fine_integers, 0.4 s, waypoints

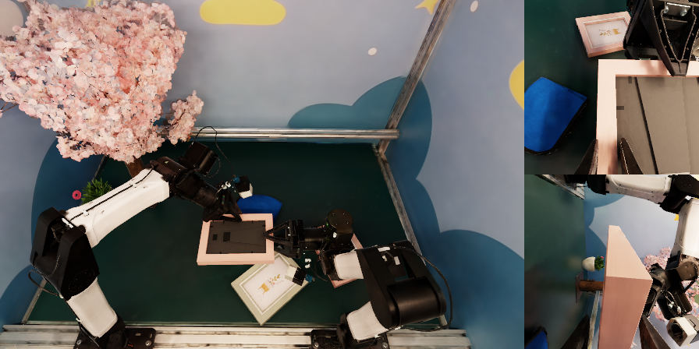R 217 -91 178, -2 100 0, -2 0 100, 46. L 284 -5 190, -8 -69 -72, -99 -2 12, 21. Camera -130 -75 868, 64 0 -77, 1 -100 0
21691,-9100,17826,-399,22190,22227,4598,28372,-507,18973,17970,-16847,5956,2112

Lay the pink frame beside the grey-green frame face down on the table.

21898,-9898,17826,491,22119,22179,8386,28768,-104,19973,17398,-17260,6659,0
